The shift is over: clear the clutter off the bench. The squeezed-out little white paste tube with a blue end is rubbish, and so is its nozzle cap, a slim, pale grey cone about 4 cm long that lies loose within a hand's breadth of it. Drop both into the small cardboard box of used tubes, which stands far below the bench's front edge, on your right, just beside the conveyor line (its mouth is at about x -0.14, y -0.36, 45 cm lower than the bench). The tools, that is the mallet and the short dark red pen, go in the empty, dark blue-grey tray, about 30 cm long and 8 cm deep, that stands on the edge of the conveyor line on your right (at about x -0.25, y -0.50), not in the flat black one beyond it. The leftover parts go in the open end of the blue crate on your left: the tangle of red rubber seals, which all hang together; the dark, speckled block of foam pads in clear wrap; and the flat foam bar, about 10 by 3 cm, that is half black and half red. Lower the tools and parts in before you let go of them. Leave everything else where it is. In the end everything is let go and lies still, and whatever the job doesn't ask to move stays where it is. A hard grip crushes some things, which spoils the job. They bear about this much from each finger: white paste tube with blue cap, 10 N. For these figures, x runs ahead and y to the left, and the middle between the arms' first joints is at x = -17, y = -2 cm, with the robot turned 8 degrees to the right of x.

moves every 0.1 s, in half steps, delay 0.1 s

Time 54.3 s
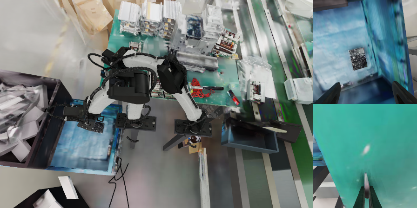C564 R492713370502600499512501599007 L452724323477594524532484593080

R502422500
R506444497
R508460497
R504464500
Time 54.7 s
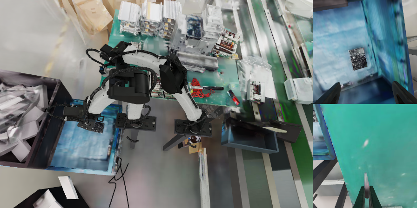C564 R493708369504600498512501599007 L452724323477594524532484593080

R498464502503500506500
R496464502503500508500
R495466505503500508500
R492466503505500507500
